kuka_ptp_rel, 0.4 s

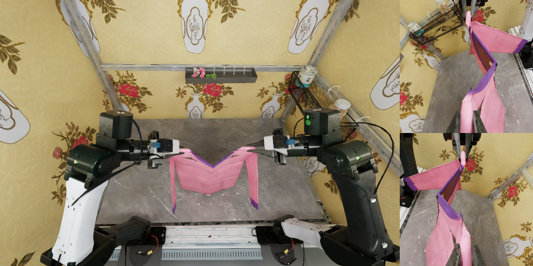R joints 18 68 107 -74 -56 -61, 164 -109 463, 18 93 -33, 88 -1 47, 11. L joints -21 68 111 -78 49 59, 158 111 461, 25 -88 -40, -88 -4 -47, 12. Camera -122 50 877, 64 0 -77, -1 -100 0

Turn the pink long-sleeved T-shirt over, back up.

R: PTP_REL {A1 0.15, A2 1.95, A3 4.90, A4 -5.58, A5 3.05, A6 -2.47}
R: GRIP(0.0)
L: PTP_REL {A1 -1.76, A2 -3.74, A3 -3.46, A4 4.15, A5 -5.73, A6 2.43}
L: GRIP(0.0)
